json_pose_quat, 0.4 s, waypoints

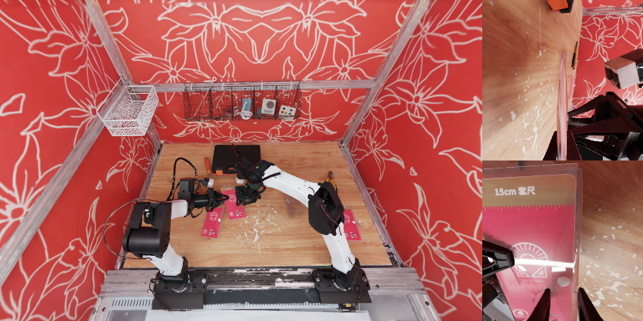R 282 70 104, -10 37 -92, 24 -89 -38, 29. L 306 139 106, 26 -91 -31, 10 -30 95, 8. Camera -131 61 897, 64 1 -77, -1 -100 -2
{"right": {"position": [0.282, 0.070, 0.104], "rotation": [0.193, -0.972, -0.129, 0.026], "gripper": 0.029}, "left": {"position": [0.306, 0.139, 0.106], "rotation": [0.582, 0.801, 0.116, 0.076], "gripper": 0.008}}

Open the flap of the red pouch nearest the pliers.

{"right": {"position": [0.281, 0.068, 0.096], "rotation": [0.183, -0.974, -0.126, 0.033], "gripper": 0.012}, "left": {"position": [0.307, 0.139, 0.108], "rotation": [0.588, 0.798, 0.112, 0.072], "gripper": 0.000}}
